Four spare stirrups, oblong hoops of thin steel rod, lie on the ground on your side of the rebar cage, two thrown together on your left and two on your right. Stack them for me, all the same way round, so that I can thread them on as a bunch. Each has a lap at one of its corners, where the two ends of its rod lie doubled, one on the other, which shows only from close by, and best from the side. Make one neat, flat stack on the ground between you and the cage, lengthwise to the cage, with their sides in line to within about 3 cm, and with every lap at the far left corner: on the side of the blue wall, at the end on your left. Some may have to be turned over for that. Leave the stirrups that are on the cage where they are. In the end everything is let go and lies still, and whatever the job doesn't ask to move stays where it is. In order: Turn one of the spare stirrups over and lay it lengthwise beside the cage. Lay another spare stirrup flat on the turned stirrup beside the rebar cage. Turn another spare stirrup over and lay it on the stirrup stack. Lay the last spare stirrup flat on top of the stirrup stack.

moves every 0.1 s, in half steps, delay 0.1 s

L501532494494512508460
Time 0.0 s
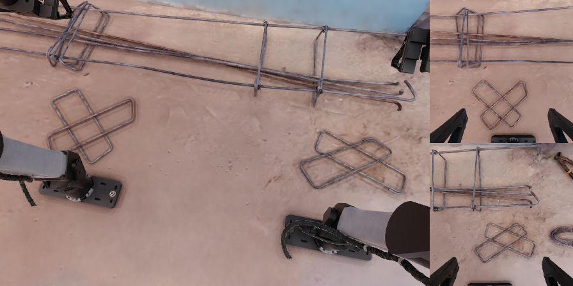C566 R589600332508588547598501482093 L415602365510589545598498482093

L501566487487522513460
L503616477479542523462
L506640472476558528482
L507650470476570530491
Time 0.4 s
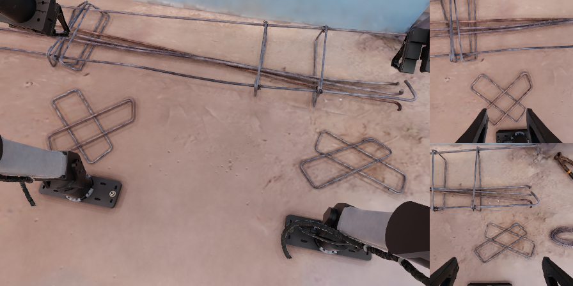C566 R589600332508588547598501482093 L415619361509595530595501468037

L506648474478576530500
L505648478480580527500
L504648481479582523500
L503636487480576519500
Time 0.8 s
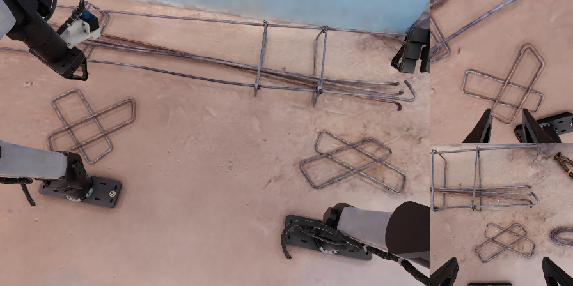C566 R589600332508588547598501482093 L416645354504599510576503435037

L502624491481568515500
L502584498488552509500
L502558500493540506500
L502528502498526502500
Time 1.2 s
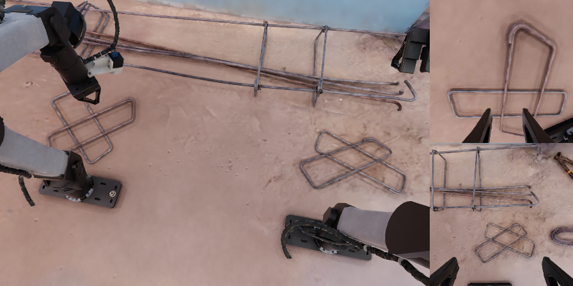C566 R589600332508588547598501482093 L416661352500600500555500417037

L503516497498516500500
L503508493496510501500
L504508489494506501500
L503508487494504501500
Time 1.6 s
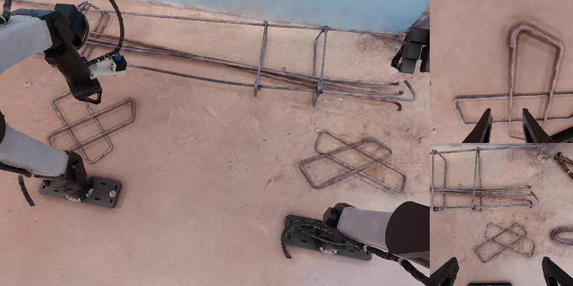C566 R589600332508588547598501482093 L416662354499600502551502414037

L503508485494504499500
L501506485494502499500
L502504489
L500502492
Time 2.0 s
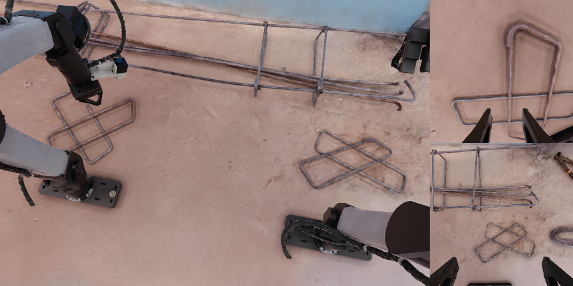C566 R589600332508588547598501482093 L416663353499600501549501413037

L501502494
L501500494
L501500496
hold
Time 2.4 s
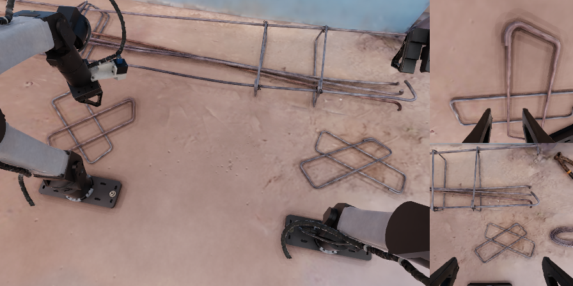C566 R589600332508588547598501482093 L416663352499600499549500413037

hold
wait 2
L502520500
L504542499
L504554501
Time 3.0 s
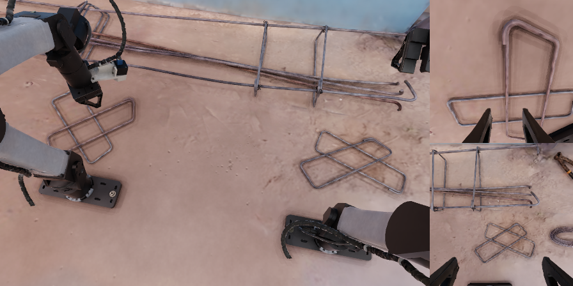C566 R589600332508588547598501482093 L416666350499600497549498413037

L506554509
L506538519510498498500
L505526523510498500500
L503518524510498500500
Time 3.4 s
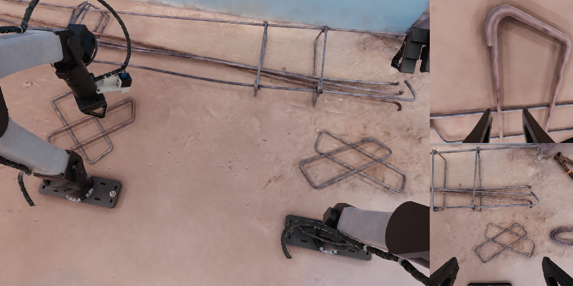C566 R589600332508588547598501482093 L416673349499600495549496413037

L503516520508498498500
L501520514508498498500
L502520510506498499500
L502514510506498499500
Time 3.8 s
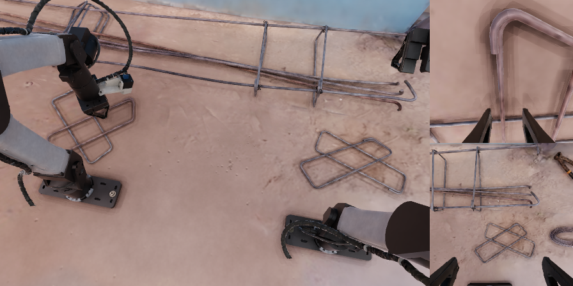C566 R589600332508588546598501482093 L416676349499600496549497413037

L501506514506498499500
L501502514506498499500
L503500512506498499500
L502500510
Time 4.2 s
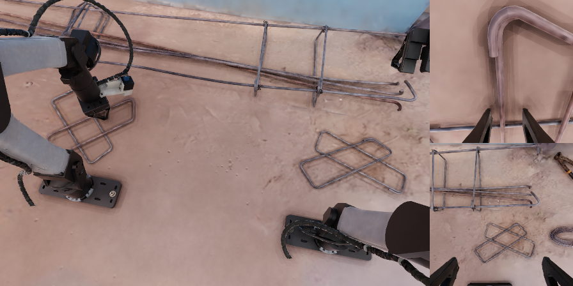C566 R589600332508588546598501482093 L416677350499600497549498413037

L502500510
L502500508
L501500506
hold
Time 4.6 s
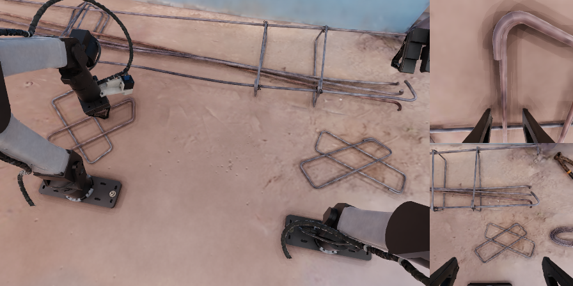C566 R589600332508588546598501482093 L416677351499600499549499413037

hold
hold
hold
hold
L500502500500500500481
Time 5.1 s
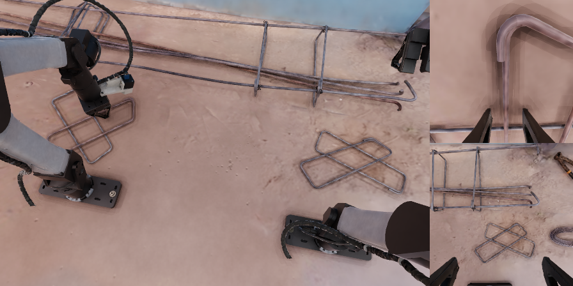C566 R589600332508588546598501482093 L416677351500600499550500413037

L500504500500500500481
L500504500500500500473
L500502500500500500482
L500502500498500500495
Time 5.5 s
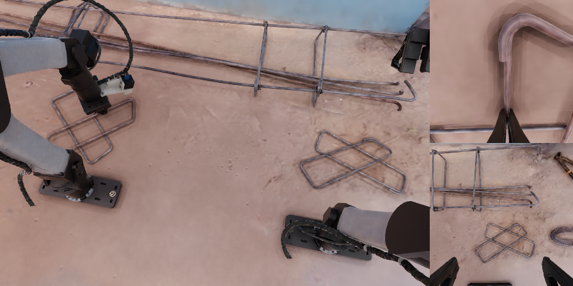C566 R589600332508588546598501482093 L416678351500600499550500413005

L500502500498500500496
L500502498498500500495
R475504498513492503460 L500474500
R451508493524484507460 L500444500
R413508487544470512465 L516404498507500494496
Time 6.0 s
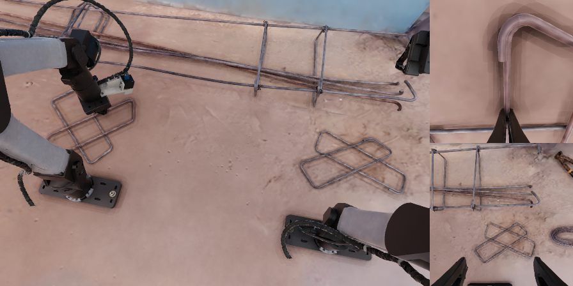C566 R587603330506588547598502482054 L416677350499600497550498413005

R384494494565458514485 L533372503518502488495
R367488502576446517492 L571362498533506472496
R363482509580438519500 L603368491538508460496
R364480515578432519500 L625380482541512445496
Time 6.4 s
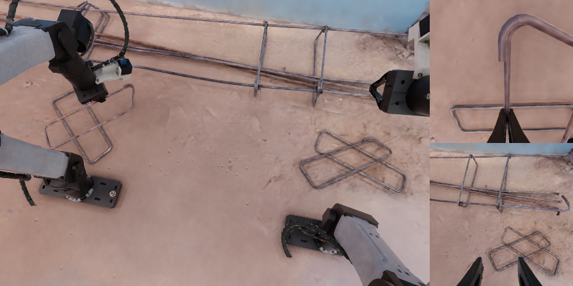C566 R569608324488572568599512505040 L425658352509599513547507412005

R360478514578426519500 L638384483543514437496
R358474508578418519500 L642388484543518427496
R357472502578414517500 L648392482541524419496
R357466494578410517500 L651396480538530413496
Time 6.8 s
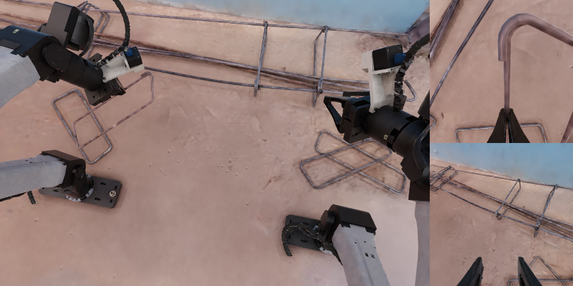C566 R549612324455546576589515544040 L445644347541587529540511409005

R355462486580406517500 L655392479539536409495
R358460479580402519500 L661382477538546405496
R360460473580398519500 L663368475537552401495
R374458471576406517500 L663354479537560401495
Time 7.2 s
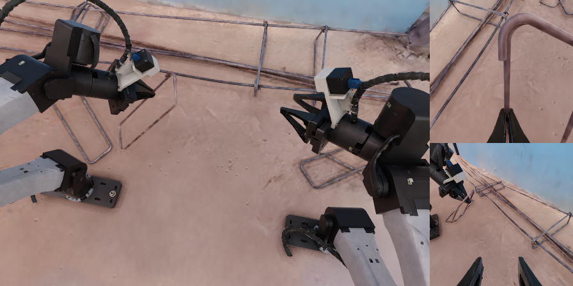C566 R527615323419521555557505582040 L467636340576561525526507404005

R390458470571414516500 L663344477537564401495
R423454470563436514500 L654338483538568405495
R448452471556452512500 L644336483541570409495
R473456471543470509500 L607344484542556423495
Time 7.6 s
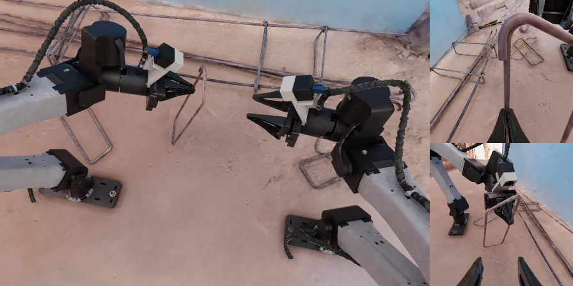C566 R512615322404507527526491596040 L492627338596528500498505400005

R484464475532480507500 L576348484542546433495
R491478479521488503500 L540358487541528445495
R493486485513492503500 L518382490534518459495
R493492487509494502500 L506414488526510471495
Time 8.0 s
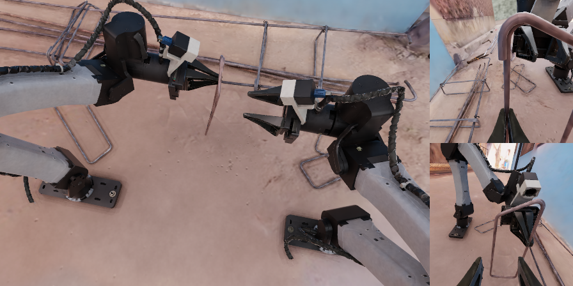C566 R511611320402502522521480596040 L501617337599508485484515402005

R493494487507494503500 L505432493522506479495
R496498491504496501500 L505440497518502481495
R499500494 L503442497517502484495
L504448499515500486495
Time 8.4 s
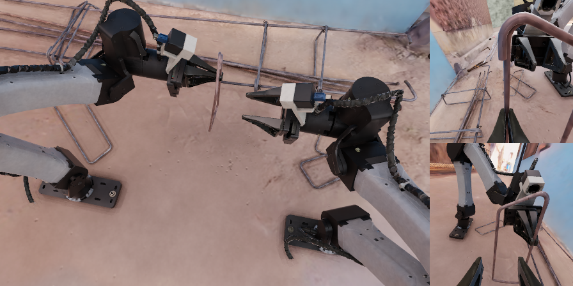C566 R510610319402501520519477596040 L502613337598504483482519403005

L500462500512500489495
L498478498508500492495
L498488498
L498494498
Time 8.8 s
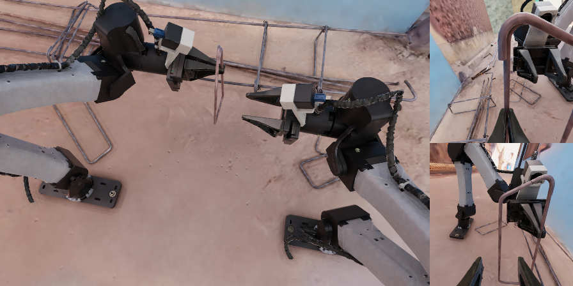C566 R510611319402501520519477595040 L502608337598500482483526405005

hold
hold
L500506502
L500506502
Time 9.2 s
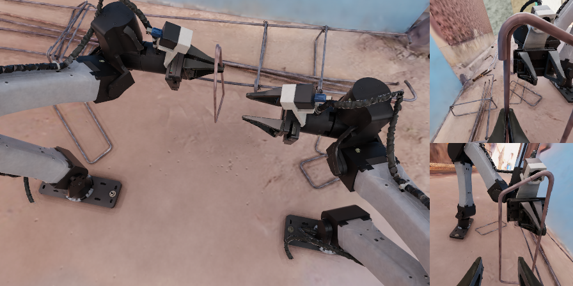C566 R510610319402501520519477596040 L502608336598499482483526405005

L500506502
L500506502
L500506502
L500506502
L500506502
L500506502
L500506502
L500506502
L500506502
L500506502
R479504505500500502500 L500506502
R455506508499502504500 L500506502
R444506515501502506500 L500504500
R447500527504508507500 L500504500
R464492531506512507500 L500504500
